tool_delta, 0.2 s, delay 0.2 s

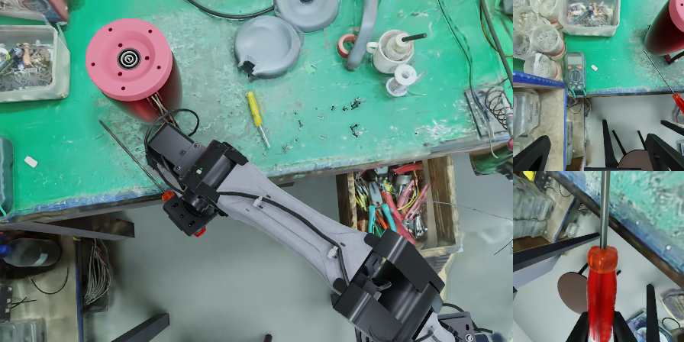R -117 736 69, -33 92 -21, 64 38 66, 23. L -407 481 45, -8 87 48, 99 2 12, 92. Camera 801, 0 98 20, 100 0 0

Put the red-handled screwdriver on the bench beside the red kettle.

R597431545528524547477 L500500500
